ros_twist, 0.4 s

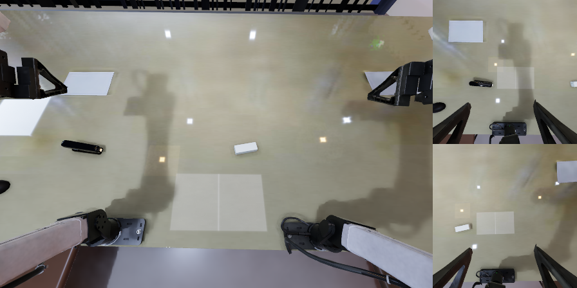R 270 -357 307, 48 0 -88, -2 -100 -1, 92. L 268 350 313, 48 -1 -88, 1 -100 1, 92. Camera 53 -5 549, 41 1 -91, 2 -100 0

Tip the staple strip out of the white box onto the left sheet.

right_twist: {linear: {x: 0.000, y: 0.000, z: 0.000}, angular: {x: 0.00, y: 0.00, z: 0.00}}
right_gripper: {position: 0.092}
left_twist: {linear: {x: 0.002, y: -0.087, z: -0.042}, angular: {x: 0.04, y: 0.06, z: -0.27}}
left_gripper: {position: 0.087}
